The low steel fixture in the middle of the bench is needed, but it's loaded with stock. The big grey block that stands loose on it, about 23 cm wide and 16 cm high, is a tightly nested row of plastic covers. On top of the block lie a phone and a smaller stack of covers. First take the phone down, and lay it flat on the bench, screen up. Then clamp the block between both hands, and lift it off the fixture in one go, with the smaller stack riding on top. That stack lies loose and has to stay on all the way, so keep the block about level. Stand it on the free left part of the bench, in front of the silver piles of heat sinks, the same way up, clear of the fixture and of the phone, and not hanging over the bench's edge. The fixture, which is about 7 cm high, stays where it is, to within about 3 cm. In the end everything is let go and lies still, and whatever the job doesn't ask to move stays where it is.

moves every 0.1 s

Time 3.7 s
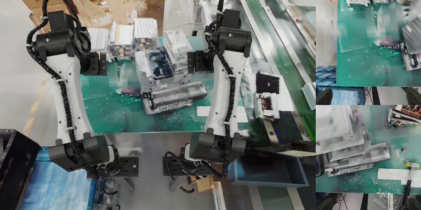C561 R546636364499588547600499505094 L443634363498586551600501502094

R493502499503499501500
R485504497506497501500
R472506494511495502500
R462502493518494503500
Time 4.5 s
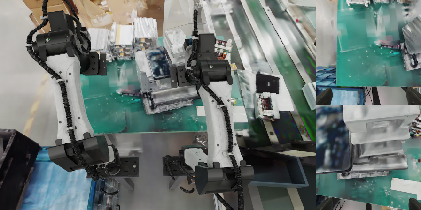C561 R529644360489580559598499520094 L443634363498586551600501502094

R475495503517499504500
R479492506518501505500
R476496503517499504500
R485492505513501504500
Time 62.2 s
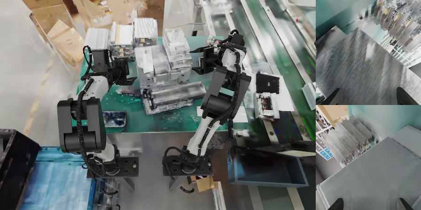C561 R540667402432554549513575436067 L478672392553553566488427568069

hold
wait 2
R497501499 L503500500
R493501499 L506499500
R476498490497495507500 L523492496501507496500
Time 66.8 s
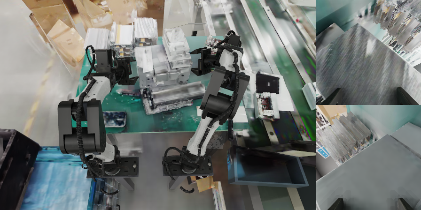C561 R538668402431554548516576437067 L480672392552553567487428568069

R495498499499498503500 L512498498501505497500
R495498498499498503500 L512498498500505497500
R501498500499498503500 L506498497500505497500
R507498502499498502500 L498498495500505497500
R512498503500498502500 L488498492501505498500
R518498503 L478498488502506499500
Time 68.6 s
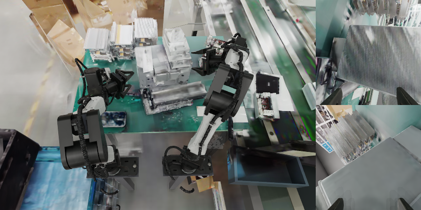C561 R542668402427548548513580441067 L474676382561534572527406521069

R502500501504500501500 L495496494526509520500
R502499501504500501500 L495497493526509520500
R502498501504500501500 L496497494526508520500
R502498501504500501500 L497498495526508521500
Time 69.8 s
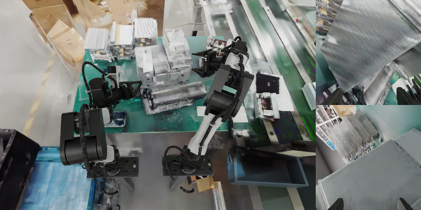C561 R543669402425543550511583445067 L480674380568515571564441451069

R500494501 L501507513521501522500
R500494501 L499508515519499521500
R500495501 L495509513514497517500
R500495501 L494508513511496514500
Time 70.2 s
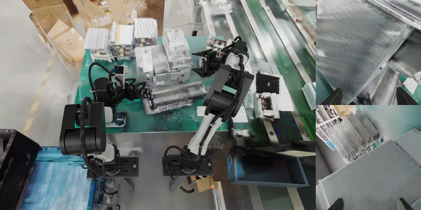C561 R543669403425543551511583445067 L484674382570513571569461439069

R500495500 L493507514510496513500
R500496500 L494510515509496513500
L492509513507495510500
L491506514507495509500
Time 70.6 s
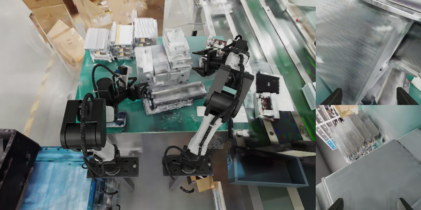C561 R543667403426543551512584446067 L485674383569512571571473435069

L491505515507494509500
L491506513505495508500
L490505512503495506500
L489504511502495504500
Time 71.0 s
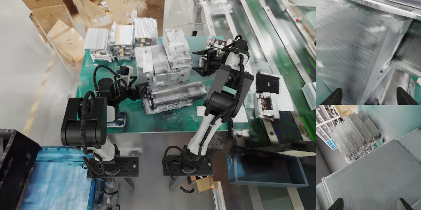C561 R543667403426543551512584446067 L486675384569512572572478434069

L489504511501495504500
L489505511501495503500
L489505510500495503500
L490504509500495502500
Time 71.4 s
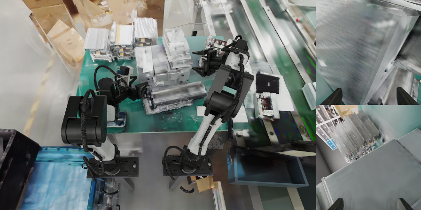C561 R543667403426543551512584446067 L485676385567513573574480435069

L493500507501497502500
L495501504
L496501502
L497502500
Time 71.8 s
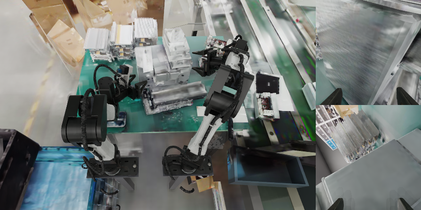C561 R543667403426543551512584446067 L484675387566512574575482437069

L499502500
hold
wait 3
R499501500500501500500 L501500500499500499506
R498501500 L501501501499500499506
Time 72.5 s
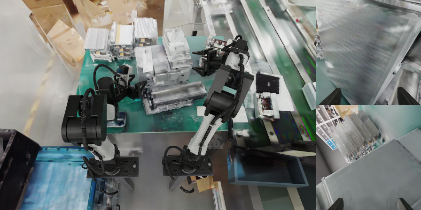C561 R543667403426543551512584446067 L484675387565513575575482437073

R496501499501502500500 L502501502500500499508
R494502498502502500500 L503500504500500499505
R493503497502502500500 L504499505
R493503499502502500500 L504495507
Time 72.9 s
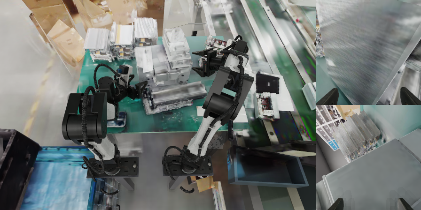C561 R542667402427542554511585448067 L483677388565514575576481438079

R492503500503502500500 L505495507
R490504500503502500500 L507495507
R492503501 L506495505
R495502502 L504495503
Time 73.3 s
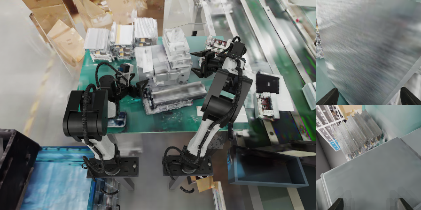C561 R540667402427541556510586450067 L484677390565514575576481438079

R497502502 L503495501
R497504501 L504495501
R497504500 L504495501
R497504499 L504495501
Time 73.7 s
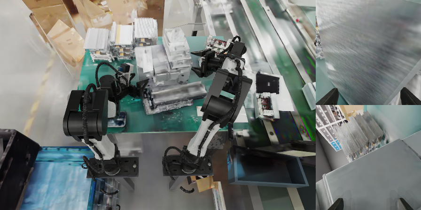C561 R540667402428540556510587451067 L484677390565514575576482438079

R497504499 L503495500
R498502500 L502496500
L501498500
hold
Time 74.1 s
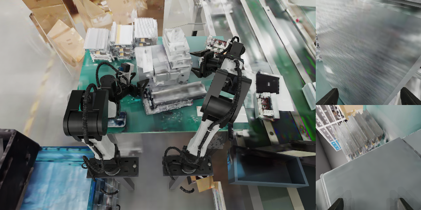C561 R540667402428540556510587451067 L485676390565512575576482437079

hold
R501502500
hold
hold
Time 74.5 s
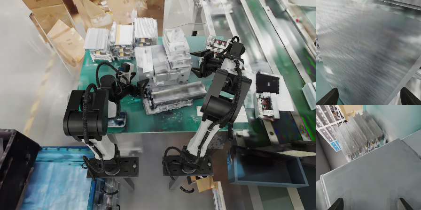C561 R540668402428540556510586451067 L485676390565512575576482437079

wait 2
R496501499 L503500504
R493500499 L506500508
R483501494497497504500 L517493504503507499500
R475499490496494507500 L525487496505513498500
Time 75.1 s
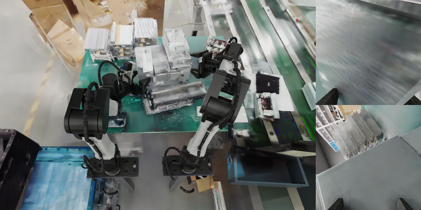C561 R538668402428541556510586450067 L487675392566512574575482436079

R465496484494490512500 L535473485512521498496
R452492476491485518500 L549459476519529498495
R443485471490481522500 L557444469526535499493
R434477466490477527500 L565430462534541500504
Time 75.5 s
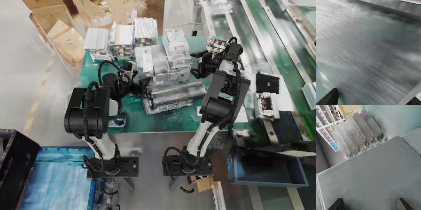C561 R538668402428541556510586451067 L487675392566511575575482437078

R432470464492476529500 L566419461540542500490
R430462462493474531500 L566409459545542501490
R429458461494473532500 L566408458545542502490
R429453460496472532500 L566406457545542502490
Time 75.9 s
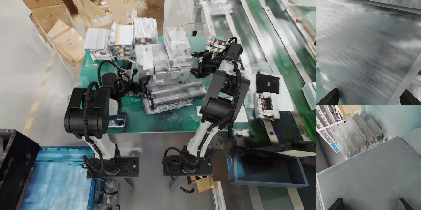C561 R538668402429541557509586449067 L487673393565509575576484436076

R429450460496472532500 L565404456545542502490
R428448459497471531500 L565403455544542502490
R428445459498471531500 L565401453544542503504
R427443459498471531500 L565399452544542503500
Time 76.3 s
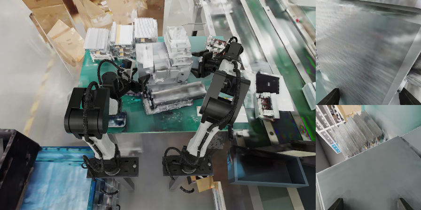C561 R538667402429541557507585448067 L487671393565508576576485436075

R426442459499470530500 L563399451544542503500
R425443459499469530500 L562401451544541503500
R424446459500469530500 L561405450543541503500
R422448459501468529500 L560408449543541504500
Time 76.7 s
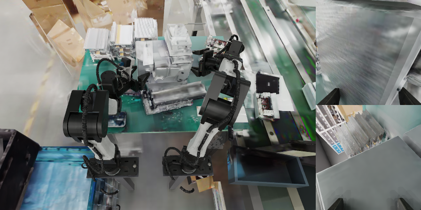C561 R538665402429541557506584447067 L486668393565506576576486437074

R421450459501468529500 L559410449543541504500
R421450459502468529500 L559412449542541504500
R421450459502468528500 L559413449542541505500
R422451458503467528500 L560414448542540505500
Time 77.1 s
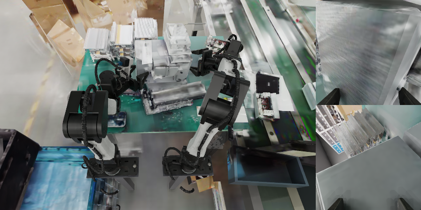C561 R537665402428541556505584445067 L485667393564505577576487437074

R423453458503467528500 L561417448542541505500
R424454458504468528500 L561419448542541505500
R424457459504468528500 L562421449542541505500
R424460459504468527500 L562424449542541505500
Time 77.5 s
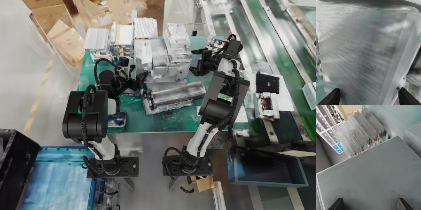C561 R536665402428540556504583445067 L485667394564504577577487437074

R425462458504467527500 L563428449542541505500
R425465458504467527500 L563432449541541505500
R425469458504468526500 L565440449538542505500
R425474458503468526500 L566448448534542505500
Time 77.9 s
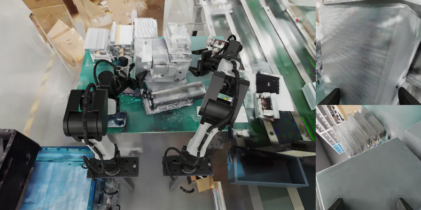C561 R536666402428540557503583445067 L484666394563501577577490437073

R426479459500469525500 L567456447528543505507
R426482459498470524500 L568461446524544504500
R433486465499472520500 L562470453517540502514
R440492470499475517500 L556481458511536501500
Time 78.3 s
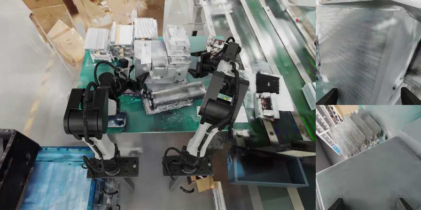C561 R535668401428541555504582443067 L484669393563503577577488437084

R454495478501480511500 L544492467505528500496
R470498487502486506500 L532499477501520499488
R481497494503490504500 L522499483500514499495
R491497500503494501500 L512504488498508499500
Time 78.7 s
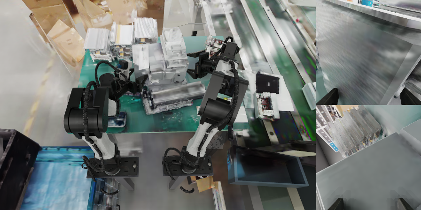C561 R534668401427542554509584447067 L483673393562508578578483440078

R492497501502495502500 L511503488499507500500
R494497501502496502500 L511500489500507500500
R494497501501496502500 L511499489500507500500
R494497501501496502500 L511499489500507500500
R494497501501496502500 L511499489501507500500
R494497501501496502500 L511499489500507500500
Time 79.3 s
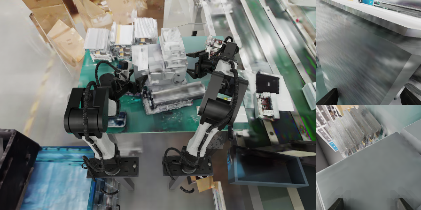C561 R534668401427542554510585448067 L483674393562509578578482440079

R494497501501496502500 L511499489500507500500
R494497501501497502500 L511500489500507500500
R495498500500497503500 L511500490500507500500
R495500500500497503500 L510500491500507500500
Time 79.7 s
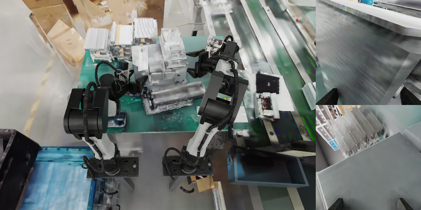C561 R534667401427541554511586449067 L483674392562509578578482440079

R495500499499498503500 L510500493500506499500
R495500498499498503500 L509500493500506499500
R496500497499499502500 L508499494500506499500
R496500497499499502500 L508500494500505499500
R496500497499499502500 L508500495500505499500
R496500497499499502500 L508500495500505499500
R496501497498499502500 L508499495500505499500
R496500497498499502500 L508499495500505499500
R496500498 L508500495500505499500
R496500498 L508499495500505499500
R496500498 L508500495500505499500
R496500498 L508500495500505499500
R496500498 L508499495500505499500
R496500498 L508499495500505499500
R498500498500499502500 L505499495500505500500
R500500499500500502500 L503499494501505500500
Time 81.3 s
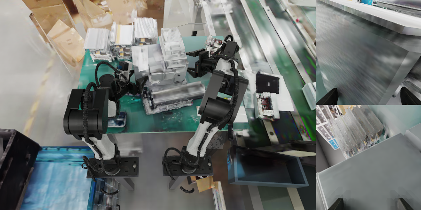C561 R534667402426541554511586450067 L483674392563509577577483439079

R503500500501501502500 L499500494501505501500
R506500500501502502500 L496500495502505502500
R507501500502503501500 L495501497501503502500
R507502501503504501500 L494502500502501502500
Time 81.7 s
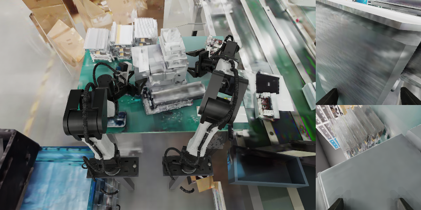C561 R534667402426540555511587451067 L483674390567509574574484435079

R508503502503506500500 L492503503502500503500
R508503503504508499500 L490505505502499503500
R509502504504509498500 L488506507502498504500
R509499503503508498500 L488506508502497503500
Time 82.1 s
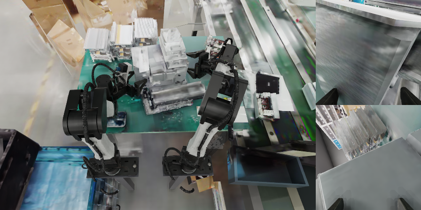C561 R534669403427536558508588454067 L483674389569509572572486432079

R508498503502507497500 L489506509501496503500
R508498502502506497500 L489505510501495502500
R508497502502506497500 L489505510500495502500
R508497502502506496500 L489505510500495502500
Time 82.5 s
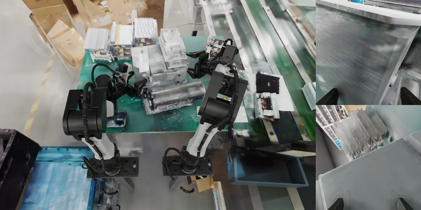C561 R534669403427535559506589454067 L483674389570509571572488431079

R508497502502506496500 L489505510500495502500
R508497502501505496500 L489505510500494501500
R508498502501504497500 L489504510499494500500
R507499502501503497500 L490504509498494500500
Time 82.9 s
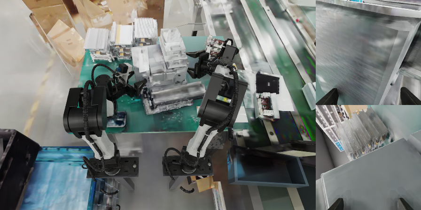C561 R534668403429536560506589455067 L483675390570508571571489430079

R507501503501503498500 L490503508498494500500
R506502503501503498500 L491502506498494500500
R506502503501502498500 L492502506498495500500
R506501503 L494502505499495500500
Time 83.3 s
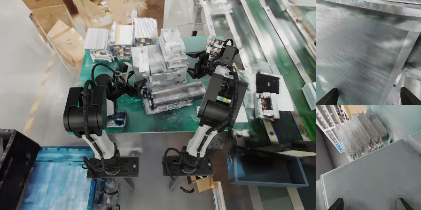C561 R534668403430537561506589454067 L483675390570509571572489431079

R505500502 L495502503499496500500
R503499502 L496502502499497500500
R502499502 L497501500
R502499502
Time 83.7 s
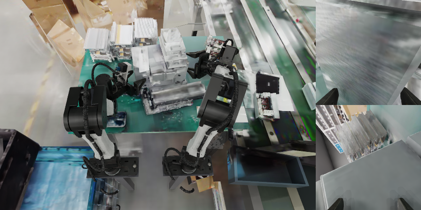C561 R535668403430537561507589454067 L482675391568509573574489433079

R502499501
R502499501
R501499501
hold
hold
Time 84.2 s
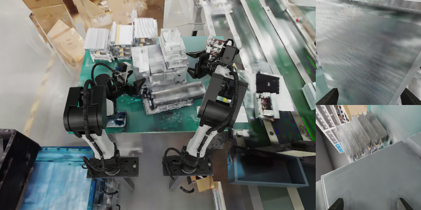C561 R535668403430537561507589455067 L482675391567509573574489434079

hold
R497499501500499500500 L505500500500499500500
R493499501500497500500 L509500502500497500500
R482500494498493503500 L520493497503504500500
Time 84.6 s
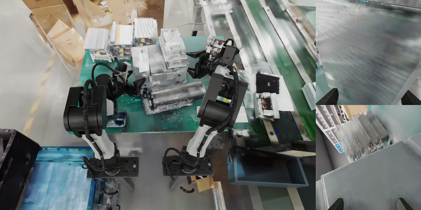C561 R535668403430537562508589455067 L482675392566510574575488435079

R471501488495489507500 L531486491506511499500
R457499477492484513500 L540473482514521500500
R446495469489479518500 L552460473520530500500
R436488461489474523500 L560447465528536501493
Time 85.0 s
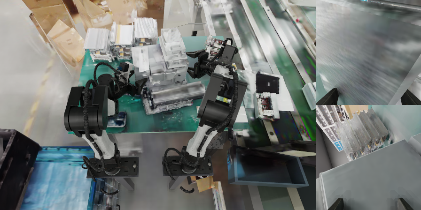C561 R534668403429537561510590457067 L483675392566510574575488435078

R428480455489469527500 L569434457536543502493
R426473452490467529500 L570424455542544504493
R423466450491465531500 L571416453547545505493
R423462449491465531500 L570412453548544506493
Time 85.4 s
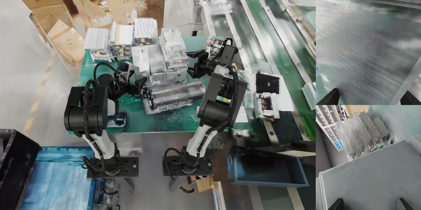C561 R534668403429537561510590457067 L483675392566509575575488435076

R423458449492464532500 L570407453550544506490
R422454448493464531500 L569406451549544507490
R421451448493463531500 L568403450549544507490
R419448447493463531500 L566401449549544507504
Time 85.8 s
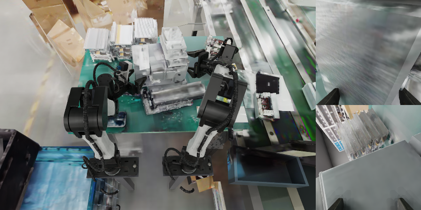C561 R534667403429536561508589456067 L483673392566507575575490435075

R417446446494462530500 L564402448548544507500
R413447443495461530500 L561405446547543507500
R411446442496460529500 L559408445545543508500
R409446440496459528500 L557410443545543508500
